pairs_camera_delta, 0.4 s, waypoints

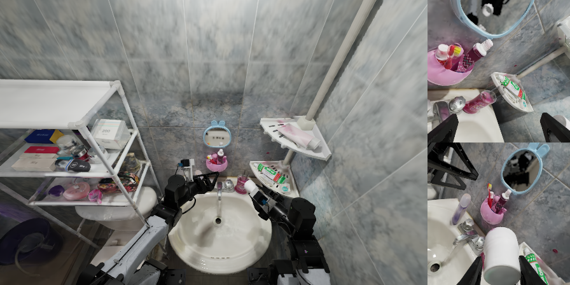R 158 186 642, -52 -43 74, 66 -75 3, 41. L -16 140 715, 67 -38 63, 59 -24 -77, 91. Camera 867, 2 -71 -71

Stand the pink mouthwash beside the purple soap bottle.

R: position x=+13 y=+77 z=-33 rotation rx=-14.6 ry=+6.1 rz=-14.5 grip=-41 | L: position x=+44 y=+33 z=+41 rotation rx=+12.7 ry=-13.0 rz=+4.8 grip=+1
